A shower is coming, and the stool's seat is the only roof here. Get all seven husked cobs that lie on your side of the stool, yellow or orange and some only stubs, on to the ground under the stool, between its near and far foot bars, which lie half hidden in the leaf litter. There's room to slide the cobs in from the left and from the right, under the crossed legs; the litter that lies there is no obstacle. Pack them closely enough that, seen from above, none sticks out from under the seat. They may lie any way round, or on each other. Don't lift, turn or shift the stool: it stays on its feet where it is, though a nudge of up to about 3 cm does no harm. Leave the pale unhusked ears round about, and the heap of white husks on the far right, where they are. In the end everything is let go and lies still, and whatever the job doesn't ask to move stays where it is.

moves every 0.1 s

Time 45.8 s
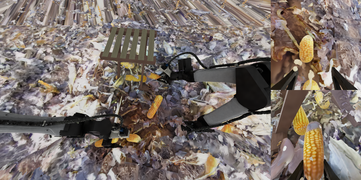C564 R539642347426561529540504592036 L480640244566570472491471405068

R491476509508496507490 L506501508503495497500
R491477509508496507490 L506501508503495498500
R491477509507496507490 L505501507503496498500
R492479508507497506490 L504501504502497499500
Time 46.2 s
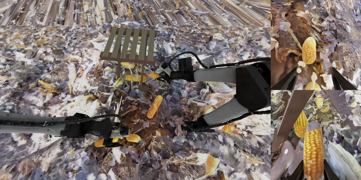C564 R537639348424557530538502592036 L481640246568569476494473404068

R495484506505498504490 L502500502
R497491502503499502490
R499494501
R500496501
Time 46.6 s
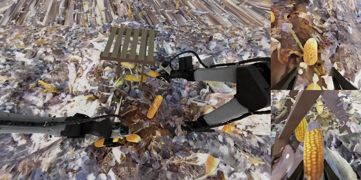C564 R536637349422554530536501593036 L482640246569569478495474404068

R500496501
R500497500
R500497500
R500499500
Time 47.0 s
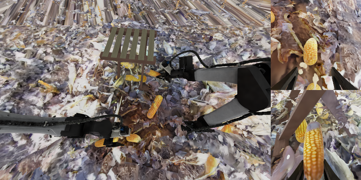C564 R536636349421554531536500593036 L482640246569569478495474404068

hold
R501502500
R501502500
hold
R501502500
R501502500
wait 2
R501502500
R501502499
R494506510499498500490 L506511499500501500500
R487510520500495500490 L514522499500502500500
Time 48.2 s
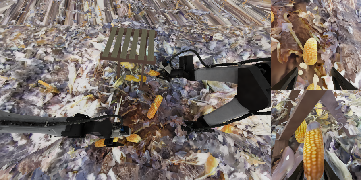C564 R536635351421554531536499593036 L482642246568570478495474404068

R480515529500493500490 L519528499
R478521526499491500490 L523526499500502498500
R476523522498489500490 L524515498500502494500
R474522519498488501490 L525508498500502492500
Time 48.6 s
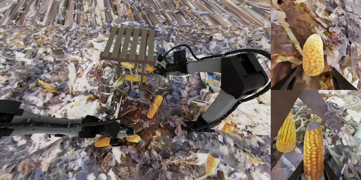C564 R530639364420554528531497595036 L487652245566571476494473404068

R473522518498488502490 L519505499500502494492
R474523517497488502490 L512507500500501498492
R475524517497489503490 L505507500500501500460
R475523519498489503490 L502506500500501501460
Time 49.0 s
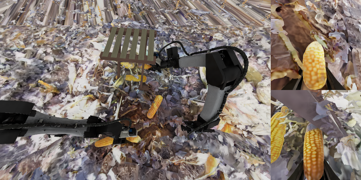C564 R523644373418553521523497597036 L491653245569568476492473404042

R477522517498490504490 L501504500500500501460
R480521516498491504490 L501504500501500501460
R485518509497492504490 L501503500501500501460
R488515504496493505490 L501503502501500501460
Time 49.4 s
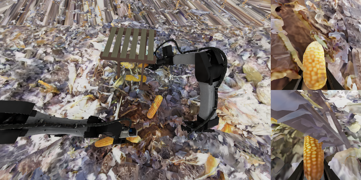C564 R518648380415550516516497599036 L491653245569568475492473404041

R491513499496495504490 L499492505
R492512497497496503490 L496480506502500501490
R493511496497497502514 L492475512503500500490
R494510495497497502514 L491470518504500498490
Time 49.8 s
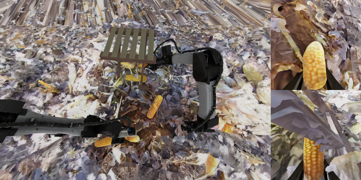C564 R517648382414549514515498599042 L488650247567570477493474404041

R494510495497497502513 L492472524504500497490
R495513493496498501500 L491476525504500497490
R510512489495498501500 L490478525503501497490
R524508486495498501500 L489479525503502497490
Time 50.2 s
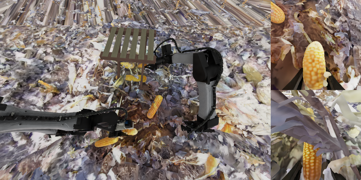C564 R516647382413547513513497599048 L485645256568571481497477403041

R524508486495498500500 L493482516502503497490
R530503482495498499500 L492484516503503496490
R531492480497498500500 L491483517503503496490
R522485466497497500500 L490481524503501495490
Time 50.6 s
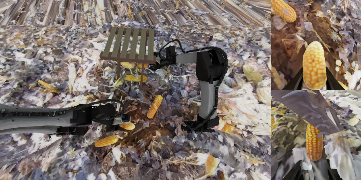C564 R525649379413549512514500599049 L481643263568571483498479402041

R512482456497496500500 L488481526503501495490
R503483450497495500521 L487483525503502496490
R498486449497495500521 L486485524503503496490
R494490447496495499510 L487485523503503496490
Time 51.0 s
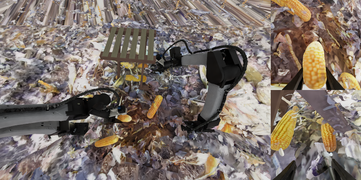C564 R528643367414550509511501599069 L476642273568572487501481402041

R492491447496495499500 L488483523504503495490
R492491450497496500500 L489482524504503494490
R493491452498497500500 L490481525504503494490
R493492453498498500500 L490481525504503494490
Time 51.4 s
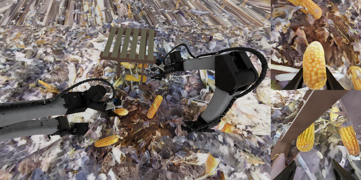C564 R526640351413550504506503600069 L471641282569572490504482402041

R493493454497499499500 L490482524504503494490
R492494455497499499500 L489483523504503494490
R492496456497499498500 L489485524504503495490
R491498456497500498500 L489486524504503495490
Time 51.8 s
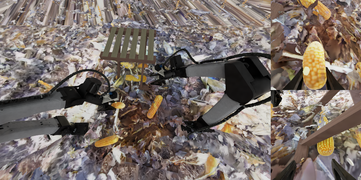C564 R522636337413549500502504600069 L466639291570571494507485401041

R491500456497500498500 L489487524503503495490
R490500456497500498500 L488488523503503495490
R489500459498500498500 L488488523503503495490
R488500460498500498500 L488487523503503495490
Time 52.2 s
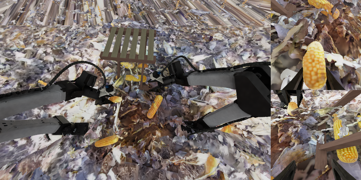C564 R518634323413549496498505600069 L461638301571570497510486401041

R487502460498500497500 L488487524503503495490
R487502461498500497500 L488488524503503495490
R486503462498500497500 L488488523503503494490
R486504463498501498500 L488488523503502494490
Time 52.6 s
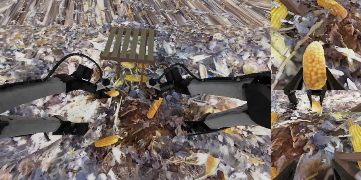C564 R512633309414550491492505600069 L455638310572570500512488401041

R485505464499501498500 L488488523503502494490
R484505464499501498500 L489488524503502494490
R483503466500501499500 L489488524503502494490
R483503467500502499500 L489488524503502494490
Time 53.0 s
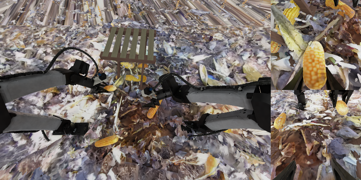C564 R505633296415550486487505599069 L450637320573568503514490402041

R483503468500502499500 L488488524503502494490
R483504469500502499500 L489488524503502493490
R483503470500502500500 L490488524503502493490
R483505470500502500500 L491488524503502493490
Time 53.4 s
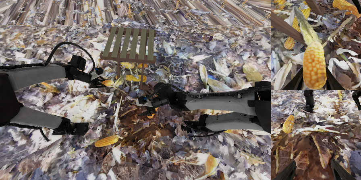C564 R498632283415550482482505598069 L445637329574567507516492402041

R483506469500502499500 L491488525503502493490
R482508470501502499500 L492488526503501493490
R481510470501503499500 L493489526503501493490
R480509472501503499500 L496489527503501493490
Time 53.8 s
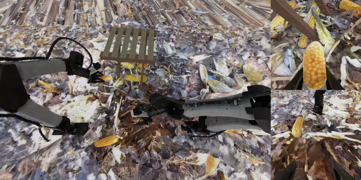C564 R492633270417551478477504597069 L442637339576564510517495402041

R477506473501503501500 L499489528503502493490
R475502475502503502500 L502489528503502493490
R473501474502503503500 L504489528503501494490
R481500486502504502500 L504489517502501494490
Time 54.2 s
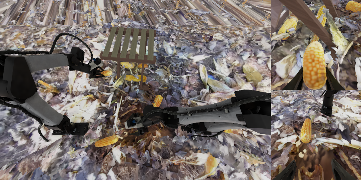C564 R486635258417551475473503596069 L441637349577563511517498401041

R483502488501504502500 L505490516501501494490
R484503489501504502500 L506490516501501494490
R484504486501503502500 L506490518501501494490
R488503489501502502500 L505490512501501495490
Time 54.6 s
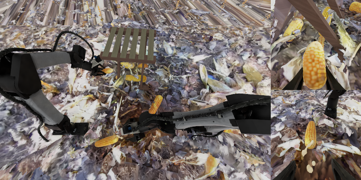C564 R482636252417550475472502596069 L442638355578562512516499401041

R489501493501503502500 L506490509501501495490
R489501496501503502500 L507490508501501495490
R490503494501503502500 L507490509501501494490
R492504494501503502500 L508490508501501494490
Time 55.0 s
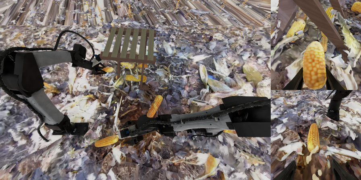C564 R479636249417549475471501596069 L442638357578561513516499401041

R493504495501503501500 L508490508501500494490
R492503496501503501500 L508489507501501495490
R491502496501503502500 L508489508501501495490
R492503497501503501500 L507489508501501495490
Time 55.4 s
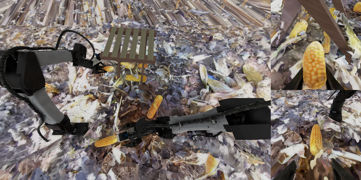C564 R478636246417549474471500596069 L443638360578561514517500401041

R495503499 L507490504500501495490
R496502501500503501500 L507490502500501495490
R497503502500503501500 L507489501500501495490
R498503502 L506489501500501495490
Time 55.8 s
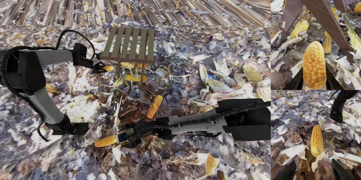C564 R477636246417549474470500596069 L443638360578561514518500402041

R498503502 L506489500500501495490
R498503502 L507489500500501495490
R499504502 L506491500500501496490
R500503502 L504492501501501497490
